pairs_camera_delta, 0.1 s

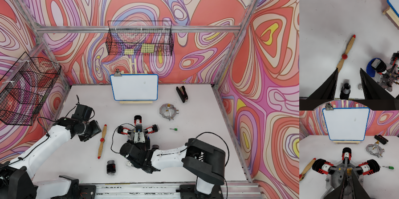R -51 176 824, -6 -53 84, 100 -3 5, 9. L -292 177 834, 10 31 95, 85 -52 8, 48. Camera 881, 0 -64 -77

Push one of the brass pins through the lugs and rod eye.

R: position x=-1 y=+6 z=+2 rotation rx=+0.0 ry=-0.1 rz=-0.5 grip=-4 | L: position x=+0 y=+0 z=+0
